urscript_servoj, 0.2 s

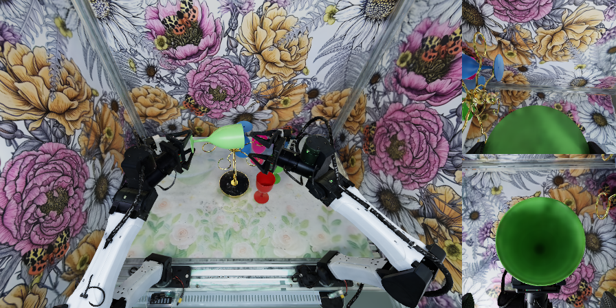R joints 34 70 72 -3 -25 90, 288 -21 430, 50 86 -2, -2 -1 -100, 92. L joints -11 55 65 -14 21 -89, 309 179 425, 84 -54 -6, 5 -3 100, 73. Camera -128 50 878, 65 0 -76, 0 -100 0
servoj([0.5942, 1.2279, 1.2497, -0.0542, -0.4445, 1.5689]) # right
rq_move(3) # right
servoj([-0.1948, 0.9613, 1.1375, -0.2477, 0.3706, -1.5521]) # left
rq_move(55) # left

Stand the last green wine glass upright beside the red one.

servoj([0.5943, 1.2289, 1.2528, -0.0567, -0.4446, 1.5582]) # right
rq_move(1) # right
servoj([-0.2033, 0.9403, 1.1078, -0.1956, 0.3544, -1.5579]) # left
rq_move(166) # left
